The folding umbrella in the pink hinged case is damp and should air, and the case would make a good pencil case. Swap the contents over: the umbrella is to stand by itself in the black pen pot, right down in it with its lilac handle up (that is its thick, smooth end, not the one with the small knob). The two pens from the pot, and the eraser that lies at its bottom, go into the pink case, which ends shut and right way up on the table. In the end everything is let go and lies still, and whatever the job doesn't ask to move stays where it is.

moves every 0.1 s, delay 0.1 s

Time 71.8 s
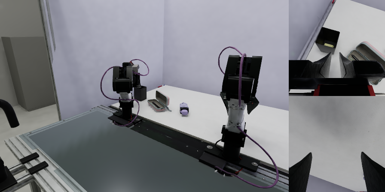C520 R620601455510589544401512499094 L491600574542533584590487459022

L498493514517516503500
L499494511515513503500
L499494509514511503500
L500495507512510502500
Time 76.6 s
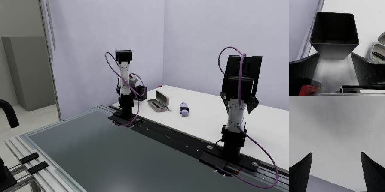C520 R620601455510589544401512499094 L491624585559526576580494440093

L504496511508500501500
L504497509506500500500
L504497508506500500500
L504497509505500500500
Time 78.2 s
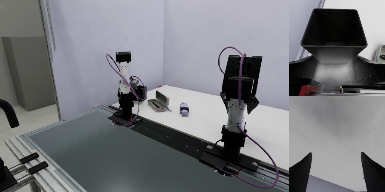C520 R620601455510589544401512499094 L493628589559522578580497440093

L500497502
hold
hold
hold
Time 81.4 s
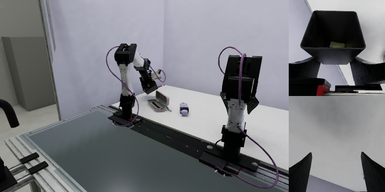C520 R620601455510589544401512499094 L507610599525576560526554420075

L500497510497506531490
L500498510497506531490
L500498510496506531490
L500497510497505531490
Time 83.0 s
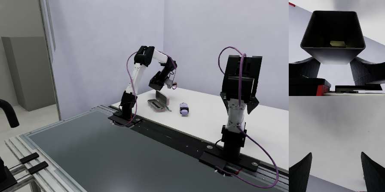C520 R620601455510589544401512499094 L524600612463573557449535422075

L500491504504502535490
L502492500508500535490
L504494494511499534490
L507495490513499533490
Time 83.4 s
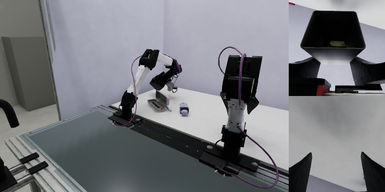C520 R620601455510589544401512499094 L528599614451562561439526425075

L507497491513499530490
L507497494512499527490
L502495498510499521490
L496493503507500515490
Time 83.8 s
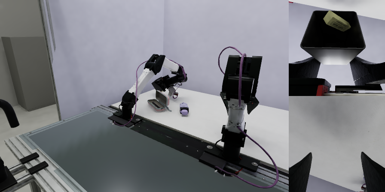C520 R620601455510589544401512499094 L534602611439543566434518427075

L491492505504501511490
L489490507503501509490
L487490507502501509490
L486487506502501508490
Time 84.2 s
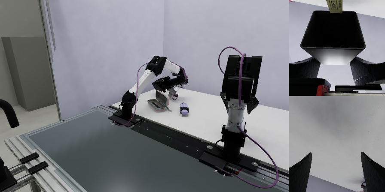C520 R620601455510589544401512499094 L534603611437539567433517428075

L484482506503500508490
L483479506503500507490
L484478505504499507490
L485480504503500507490
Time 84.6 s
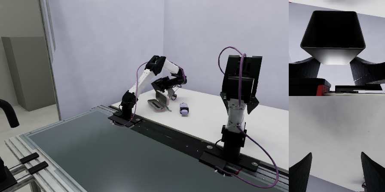C520 R620601455510589544401512499094 L532603612437539567432515428075

L488483503503500507490
L489485502503500508490
L490485502503500507490
L490485502503499507490
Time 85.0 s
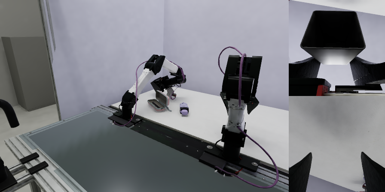C520 R620601455510589544401512499094 L532602613437539567432516428075

L490485502503499507490
L491486501503499507490
L493488501502500506490
L496491499502500504490
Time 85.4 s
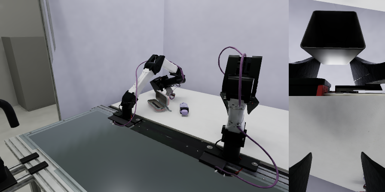C520 R620601455510589544401512499094 L530600613436536568432514428075

L498495499
hold
L500503499
L501504499
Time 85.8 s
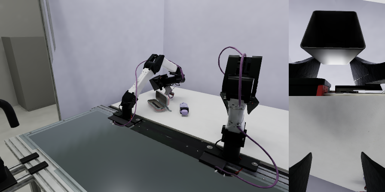C520 R620601455510589544401512499094 L529598613435533568432514428075

L501505499
L501504500
L501504500
L501504500
L501504500
L501504500
L501504500
L501504500
L501504500
L501504500
L501504500
L500504500
L502504500494500493490
L503504499489500486490
L503501499489500479490
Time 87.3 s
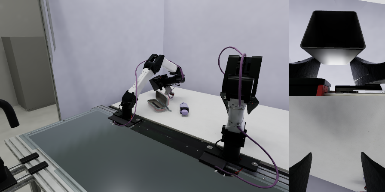C520 R620601455510589544401512499094 L529599613435535567432513428075

L503493499492499473490
L500487500499498469490
L497488499503496467490
L495496497503496468490
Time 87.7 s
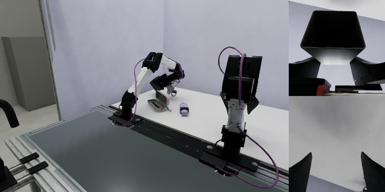C520 R620601455510589544401512499094 L529600612442552563437521425075

L496504497502496468490
L497507497503495467490
L498505497504495466490
L499502498505495465490
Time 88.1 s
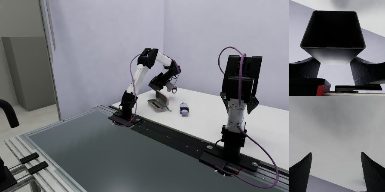C520 R620601455510589544401512499094 L524601609453565560448534422075

L500500498505495464490
L502500499505495464490
L503500499505495464490
L504501500506496464490
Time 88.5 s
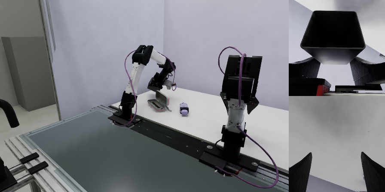C520 R620601455510589544401512499094 L520603606467574558464546419075

L505501500506496464490
L506499501506496464490
L508497503507496463490
L509496504507496463490
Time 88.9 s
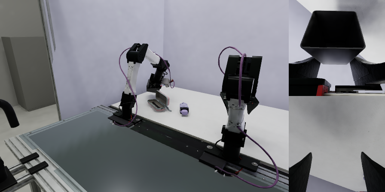C520 R620601455510589544401512499094 L515607603482580557482554418075

L509496503507497463490
L509495504507497463490
L510494504508498463490
L511492505508498463490
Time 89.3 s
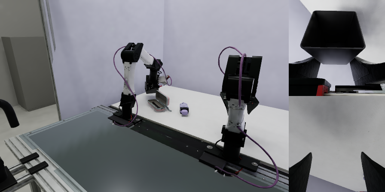C520 R620601455510589544401512499094 L511609601497582557501557418075

L512490506509498463490
L513488507510498462490
L513487508510499462490
L512486508511499462490
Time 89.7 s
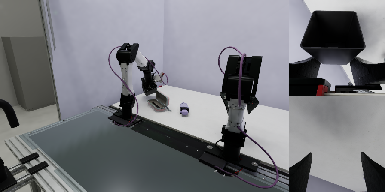C520 R620601455510589544401512499094 L506613597515579559525554420075

L513484509511500463490
L513482509512500463490
L513480509512501463490
L512478509513501463490
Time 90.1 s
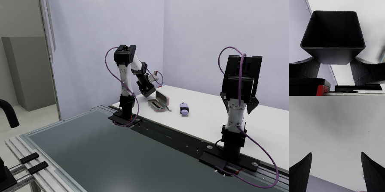C520 R620601455510589544401512499094 L502616595528574562543547423075

L511476509514501463490
L511474509515502464490
L511471509516502465490
L510470509517503466490
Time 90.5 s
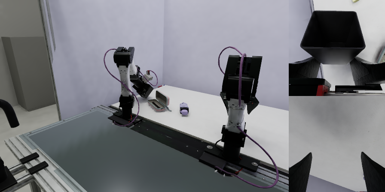C520 R620601455510589544401512499094 L498620593542561567564532430075

L508468508518503466490
L506469507518503468490
L505471506517504470490
L505474505516505473490
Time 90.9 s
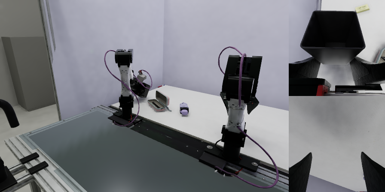C520 R620601455510589544401512499094 L495621591550544574577517438075

L504474504517505475490
L503480503515504480490
L503485501514504484490
L505483503513506490490
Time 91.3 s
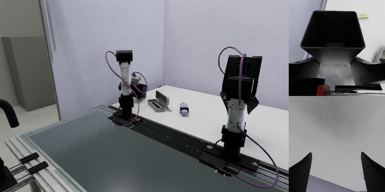C520 R620601455510589544401512499094 L492623590553533578582502443075

L507484504513507493490
L508484504513507496490
L508489503511507498490
L508492501509507498490
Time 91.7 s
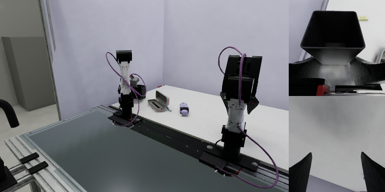C520 R620601455510589544401512499094 L491626590555527579583496444075

L507492501508506499490
L507494500507506499490
L506497499506506499490
L506500498505506498490
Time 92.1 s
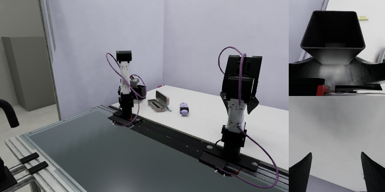C520 R620601455510589544401512499094 L491627591555525580583497444075

L506500497504506498490
L506499496503505499490
L506499496502505499490
L505499496502505500490
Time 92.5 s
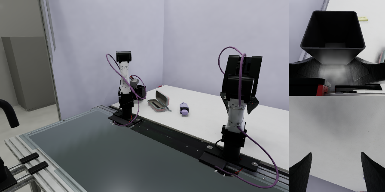C520 R620601455510589544401512499094 L492627591556523580582498443075

L506499496502505500490
L506499496502505499490
L506499496501505499490
L505498496501504499490
L503498497
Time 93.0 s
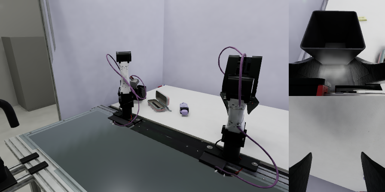C520 R620601455510589544401512499094 L492627591558522579581498441075

L502498498
hold
hold
L499498501
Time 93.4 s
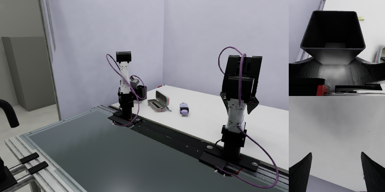C520 R620601455510589544401512499094 L493627590560522577579497439075

L499499501
L499499501
L499499501
L499499501
L499499501
L499499501
L499499501
L499499501
L499499501
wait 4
L499499501501500501519
L499499501501500501519
L499499501501500501518
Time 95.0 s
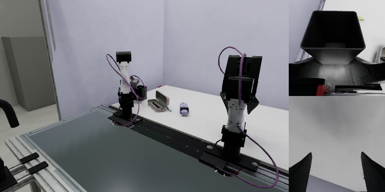C520 R620601455510589544401512499094 L493627590560522577579497439083

hold
hold
hold
hold
L500494493495500499500
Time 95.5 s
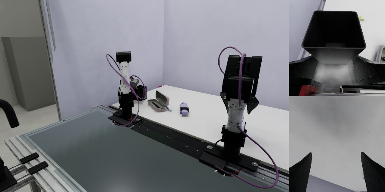C520 R620601455510589544401512499094 L493627590560522577580497439093

L499490486490501498500
L497480483491501498500
L497478482491501498500
L499484480488502497500
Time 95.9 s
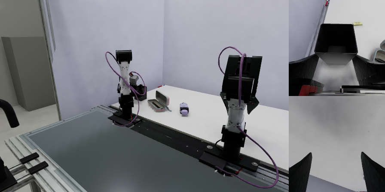C520 R620601455510589544401512499094 L491618589558520579580500441093

L500486479487503496500
L499482482488503497500
L498475485490503497500
L499472487492504499500
